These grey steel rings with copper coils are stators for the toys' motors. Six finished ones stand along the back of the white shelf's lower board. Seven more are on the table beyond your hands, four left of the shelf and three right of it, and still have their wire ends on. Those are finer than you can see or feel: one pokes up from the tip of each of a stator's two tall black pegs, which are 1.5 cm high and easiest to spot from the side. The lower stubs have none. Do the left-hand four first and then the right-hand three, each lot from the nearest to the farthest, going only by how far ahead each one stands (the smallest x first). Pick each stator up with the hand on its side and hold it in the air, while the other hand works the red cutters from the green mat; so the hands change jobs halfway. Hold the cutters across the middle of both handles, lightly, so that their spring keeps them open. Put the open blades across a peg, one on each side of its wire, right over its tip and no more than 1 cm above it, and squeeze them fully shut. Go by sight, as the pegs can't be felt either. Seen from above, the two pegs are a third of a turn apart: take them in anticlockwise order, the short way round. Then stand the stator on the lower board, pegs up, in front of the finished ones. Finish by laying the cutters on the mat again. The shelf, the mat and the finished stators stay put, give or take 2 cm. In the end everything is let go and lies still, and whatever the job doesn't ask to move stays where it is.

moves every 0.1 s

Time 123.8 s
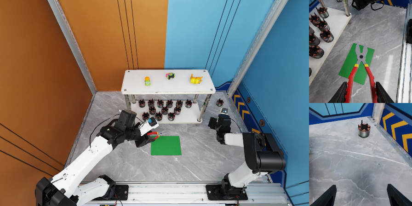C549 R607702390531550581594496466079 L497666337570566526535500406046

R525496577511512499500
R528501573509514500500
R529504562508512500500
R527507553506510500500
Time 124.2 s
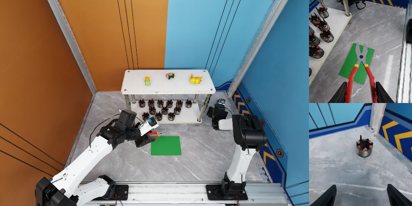C549 R614707413540546579590498456079 L497666337570566526535500406046

R522509538504507500500
R518509530504504500500
R511504518503502500500
R507499511503501500500
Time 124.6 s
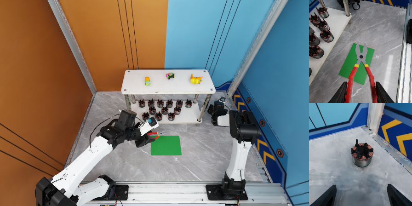C549 R619712420544546578588497452079 L497666337570566526535500406046

R503493508503501500500
R501491508504500500500
R501492507504500500500
R501493506503500500500
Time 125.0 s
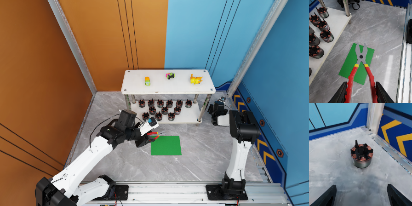C549 R620711421544545578588498452079 L497666337570566526535500406046

R501493506503500500500
R501495505
R501498502
hold
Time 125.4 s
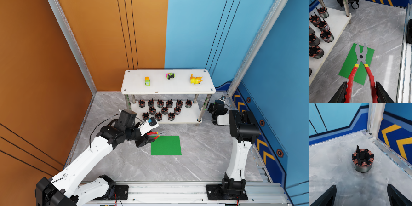C549 R620709423544543579588499452079 L497666337570566526535500406046

hold
hold
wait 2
R503504505
R507507511
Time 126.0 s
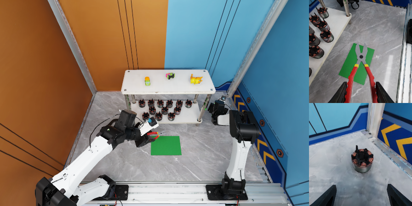C549 R621710423544543579587499451079 L497666337570566526535500406046

R513510520
R515510525
R515510526
R513511523
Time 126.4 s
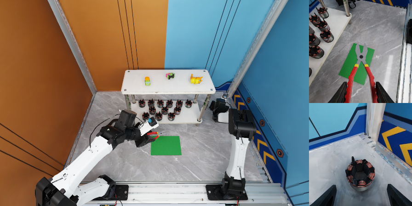C549 R626712432545540579587501450079 L497666337570566526535500406046

R510512520497498500500
R508513517496498500500
R503511510495498500500
R500509503495498500500
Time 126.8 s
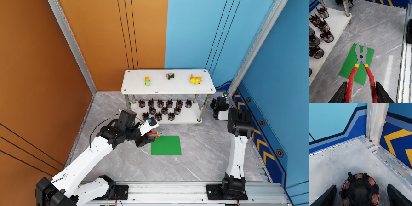C549 R630714437545540579587501450079 L497666337570566526535500406046

R497507499496498500500
R497505499496498500500
R498505499496498500500
R498505499497498500500
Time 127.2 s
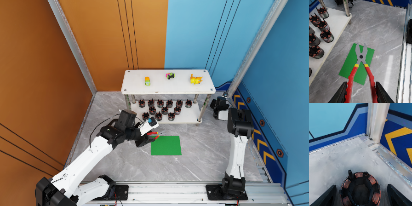C549 R629715437545542579587501451079 L497666337570566526535500406046

R498503499
hold
hold
hold
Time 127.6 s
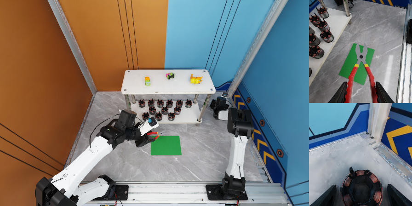C549 R629716437544543579588500452079 L497666337570566526535500406046

hold
hold
hold
R500499500500500500460
R500500500500500500460
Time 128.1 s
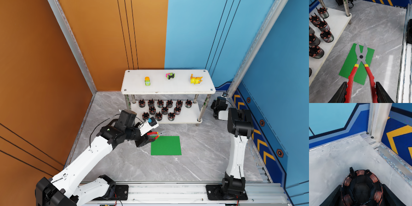C549 R629716437544543579588500452055 L497666337570566526535500406046

R500500500500500500460
R500500500500500500460
R500500500500500500460
R500500500500500500460
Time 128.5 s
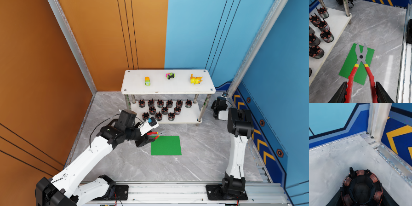C549 R629716437544543579588500452049 L497666337570566526535500406046

R499490499 L505501507500501500500
R499481498 L510500514500503500500
R495467492500498500490 L517500523500504500500
R492452486500496500490 L521500528500506500500
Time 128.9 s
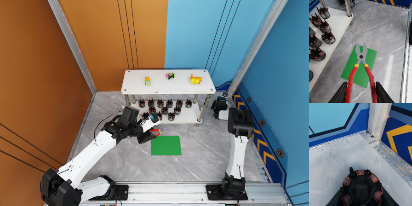C549 R628716435543546578588499453049 L500667343570567525535499406046

R480450468502489500490 L521499525501507499500
R471448457505483499490 L520498521501507498500
R463453448508478499490 L513498510501506498500
R460454450511476499490 L508497502501505498500
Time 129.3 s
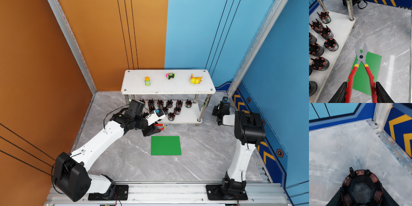C549 R620712416529555579594498467049 L505667350570567523532500405046

R459452453514474499490 L504498497501504498500
R458450455516473499490 L503498496500503498500
R457449455517472499490 L503499496500503498500
R456451454516471499490 L502499496500503499500
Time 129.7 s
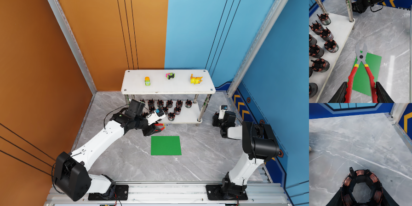C549 R608708395508554584600501490049 L505666350571566523530500405046

R453455453515471499490 L502500496
R451458452514470499490 L501500497
R445463452512469500490 L500501498
R441469451509468500490
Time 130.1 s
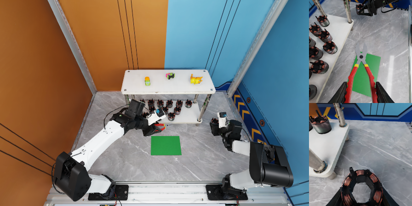C549 R595699377485547587599501517049 L506666350572566522529500404046

R434475454507468501490
R428479456505467501490
R420483464503467501490
R419484470502468501490
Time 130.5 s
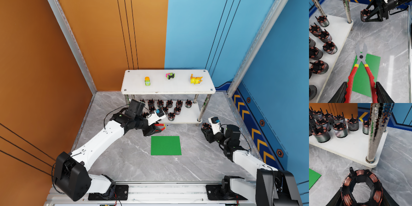C549 R573693365458544579588500547049 L506666350572566521528500404046

R421485478501471501490
R424482485502473501490
R433474494504478502490 L507504501499500499500
R440471501506481503490 L515506504500500498500
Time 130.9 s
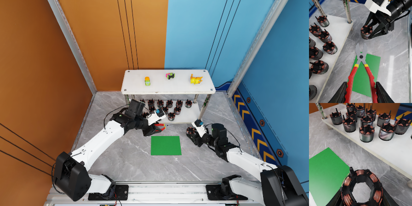C549 R549692358437548561570503571049 L506666350572566522528500404046

R454473503506486503490 L526512507
R462476503506489503490 L533519510
R476478503506494503490 L531523510
R486480504506497503490 L524524511499497502500
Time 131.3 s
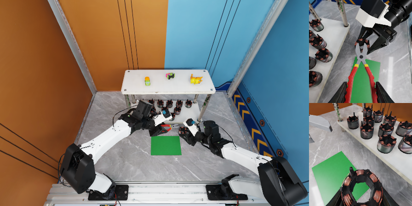C549 R539691357430548553561503579049 L515671351574565519525499403046

R493481506506499503490 L513516509500496502500
R495481507506500503490 L507510507500496502500
R495481507506500504490 L503505506500496501500
R495481506506500504490 L502504505500497501500
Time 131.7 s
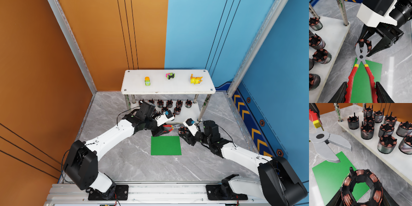C549 R539690357430548553561503579049 L517673352573566519526499404046

R495482506506500504490 L502504504
R496484505506500503490 L502504504
R497486504505500503490 L502503503
R498490502504500502490 L502502502
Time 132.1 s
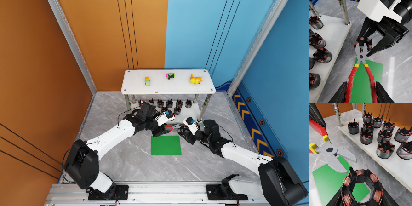C549 R538687358429544555561501579049 L517674353572566521528499404046

R499494501
R499497500
hold
hold
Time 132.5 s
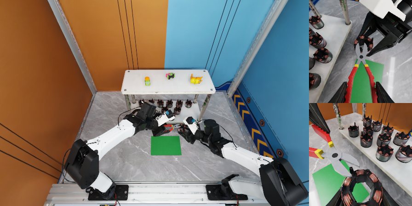C549 R537686359428542555561500579049 L517674353572566521529500404046

hold
L500500500500500500460
R500500500 L500500500500500500460
L500500500500500500472
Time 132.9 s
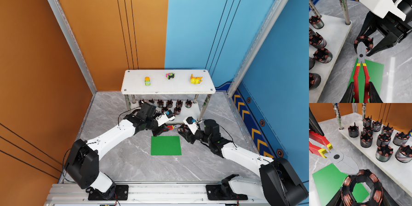C549 R537686359429542556561500579049 L517674353572566521529500404024

L500500500500500500476
L500500500500500500476
L500500500500500500476
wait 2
R500502499
R500502499
L502496498500500499521
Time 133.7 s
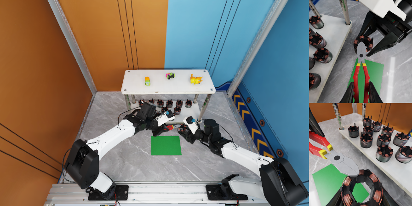C549 R537685359429542556561500579049 L517674353572566521529500404025

L504492496501499498521
L511492490501499497518
L518493486502499496500
L517497488501499498500
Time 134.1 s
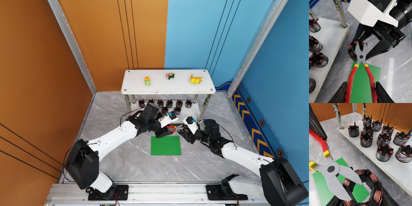C549 R537686359429543555561500579049 L522674350573565520527499404046

L513501492500499501500
L505500499
L501500502
L500498503
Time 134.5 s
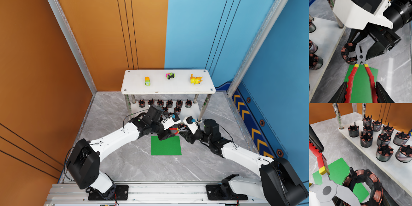C549 R537686359429543555561500579049 L524675348572566520528499404046

L500496503
L500496502
L500496502
L500496501
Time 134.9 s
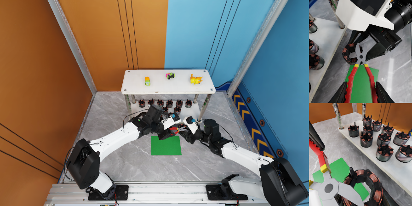C549 R537686359429543555561500579049 L525674349572566521528500404046

L500498501
hold
hold
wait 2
L499501499
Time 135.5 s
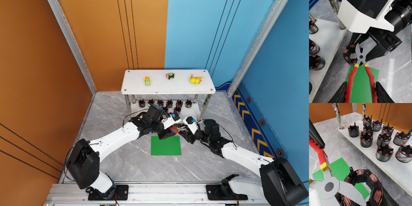C549 R537686359429543555561500579049 L525673349572566521529500404046

L500501498
hold
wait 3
L500500499500500500460
L500500500500500500460
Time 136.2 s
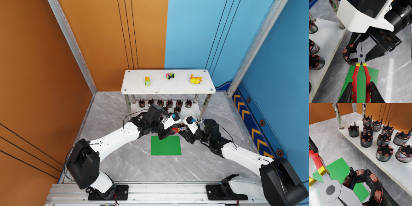C549 R537686359429543555561500579049 L525674349572566521529500404026

L499500500500500500472
L499500501500500500476
L499500500500500500476
L500500500500500500476
L492494498500500500521
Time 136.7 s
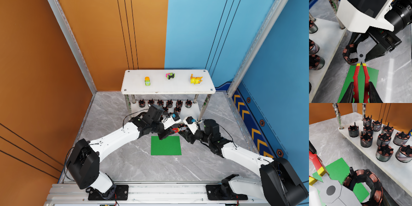C549 R537686359429543555561500579049 L525674349572566521529499404025

L484488496500500500521
R504500508500504500490 L476498495500499500518
R507500516500508500490 L471508494
R513500529500515500490 L471537495501498499500
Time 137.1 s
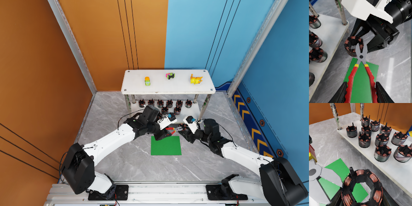C549 R538685360431543558564500577049 L518675348570567523532499405046

R517500540500520500490 L476560497501498499500
R523499553501526500490 L485565501502498498500
R528497562502531500490 L492556506505498495500
R530499564502533500490 L501541511508499493500
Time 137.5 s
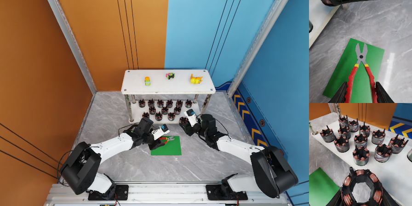C549 R543686375446545571580501560049 L510698345567571522536496407046

R531501562503533501490 L504532511508500492500
R525513548503526501490 L505524511508500491500
R519524535503519501490 L505520510508501491500
R512529522502511501490 L504520507506501493500
